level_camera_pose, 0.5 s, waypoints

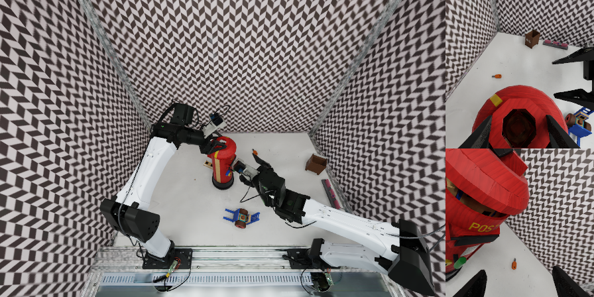R 104 529 356, -28 21 94, 62 -70 34, 71. L -10 462 410, 82 52 24, 29 -2 -96, 55. Camera 797, -1 78 63, 100 1 0
R526632339472521594562430534071 L498616353582552524529498404055

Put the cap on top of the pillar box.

R526632339472521594562430534072 L497618353583551525529499404014
